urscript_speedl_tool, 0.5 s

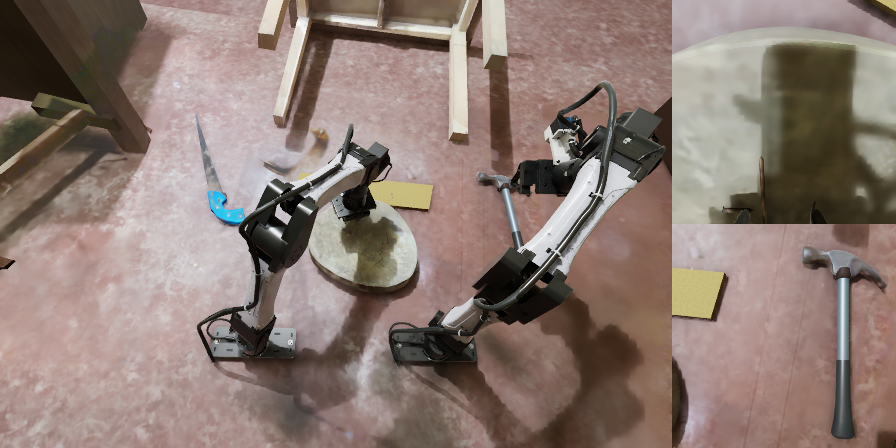R 438 605 437, 0 87 49, 100 1 0, 92. L 61 835 473, 0 100 0, 95 0 33, 25. Camera 915, 2 88 48, 100 -2 0

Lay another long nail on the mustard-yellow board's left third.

speedl(in_tool([0.000, 0.000, 0.000, 0.00, 0.00, 0.00]), a=5) # right
rq_move(0) # right
speedl(in_tool([0.000, -0.001, 0.013, -0.01, 0.00, 0.00]), a=5) # left
rq_move(183) # left
